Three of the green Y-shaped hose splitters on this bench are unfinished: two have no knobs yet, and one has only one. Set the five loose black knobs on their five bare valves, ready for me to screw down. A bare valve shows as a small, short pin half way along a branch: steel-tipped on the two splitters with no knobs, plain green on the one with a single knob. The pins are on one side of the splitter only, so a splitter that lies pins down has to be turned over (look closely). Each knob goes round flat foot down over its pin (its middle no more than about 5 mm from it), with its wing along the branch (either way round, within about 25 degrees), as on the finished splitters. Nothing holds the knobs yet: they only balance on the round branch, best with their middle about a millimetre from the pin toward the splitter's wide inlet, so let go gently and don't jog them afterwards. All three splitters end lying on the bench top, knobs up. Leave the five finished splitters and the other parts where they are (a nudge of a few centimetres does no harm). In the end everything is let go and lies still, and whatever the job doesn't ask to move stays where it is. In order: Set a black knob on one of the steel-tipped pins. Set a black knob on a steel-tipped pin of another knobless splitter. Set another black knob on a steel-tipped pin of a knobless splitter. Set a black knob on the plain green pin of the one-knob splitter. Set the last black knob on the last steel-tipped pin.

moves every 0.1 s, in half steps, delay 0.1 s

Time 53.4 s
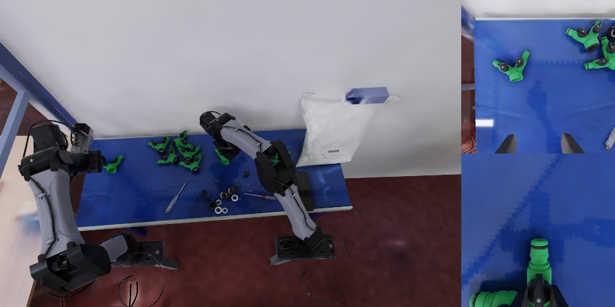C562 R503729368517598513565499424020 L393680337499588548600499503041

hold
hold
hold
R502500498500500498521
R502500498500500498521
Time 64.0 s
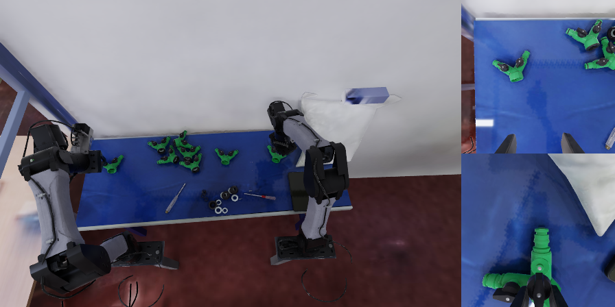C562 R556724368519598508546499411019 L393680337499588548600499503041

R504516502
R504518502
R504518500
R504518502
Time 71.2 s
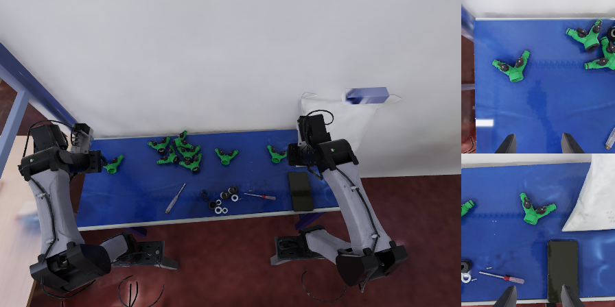C562 R557680343499589546600501502041 L393680337499588548600499503041

done
